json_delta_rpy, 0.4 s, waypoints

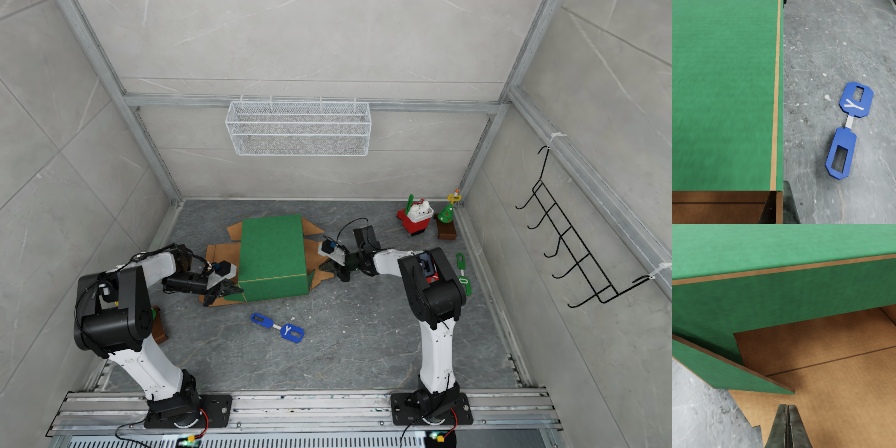R 388 -22 54, 11 87 -49, 99 -12 1, 0. L 293 221 83, 10 -85 -52, -99 -12 1, 2. Camera -124 -42 876, 65 -2 -76, -1 -100 2

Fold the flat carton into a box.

{"right": {"position": {"x": 43.4, "y": -28.0, "z": 14.5}, "rotation": {"roll": -2.2, "pitch": 0.8, "yaw": -5.3}}, "left": {"position": {"x": 1.0, "y": -0.1, "z": -7.9}, "rotation": {"roll": 1.0, "pitch": -1.9, "yaw": -0.9}, "grip": 0.00}}
